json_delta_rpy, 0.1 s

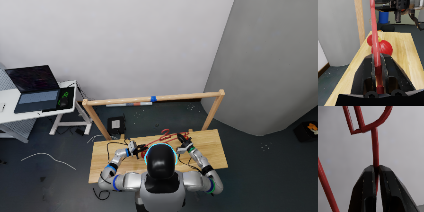R 301 -112 218, 80 60 3, 10 -20 98, 7. L 240 95 184, 32 -94 -9, -94 -33 5, 8. Camera -146 10 1238, 55 0 -83, -2 -100 -1

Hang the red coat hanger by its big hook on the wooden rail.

{"right": {"position": {"x": -0.3, "y": 0.6, "z": 0.7}, "grip": 0.42}, "left": {"grip": 0.00}}
